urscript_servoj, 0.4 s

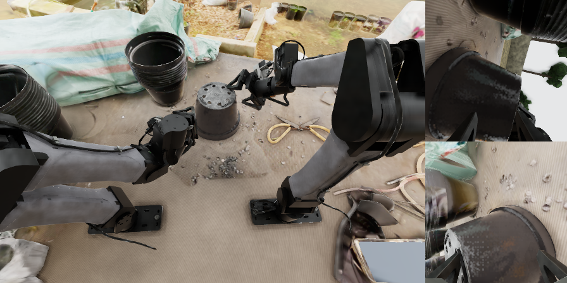R joints -2 95 56 -16 -41 27, 389 -129 108, 45 65 -61, -7 -66 -75, 92. L joints -49 75 16 40 -30 -109, 289 36 113, 92 -28 -28, 31 5 95, 45. Camera -85 -7 555, 52 -4 -85, -5 -100 1
servoj([-0.0392, 1.6637, 0.9784, -0.2813, -0.7164, 0.4631]) # right
rq_move(0) # right
servoj([-0.8582, 1.3064, 0.2810, 0.6961, -0.5284, -1.8997]) # left
rq_move(130) # left

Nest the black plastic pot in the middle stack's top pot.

servoj([-0.0922, 1.7028, 0.9757, -0.3536, -0.6882, 0.5296]) # right
rq_move(133) # left
